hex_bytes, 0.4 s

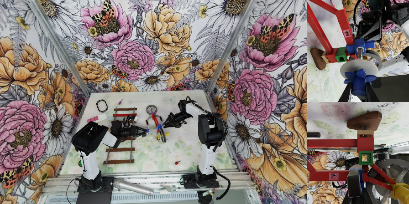R 74 762 416, -83 51 -23, 27 1 -96, 15. L -59 766 376, 100 5 8, 7 -97 -23, 20. Camera 885, 0 77 63, 100 0 0

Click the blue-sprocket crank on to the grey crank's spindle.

8048078098577F3763FFF800800800800800800FFF
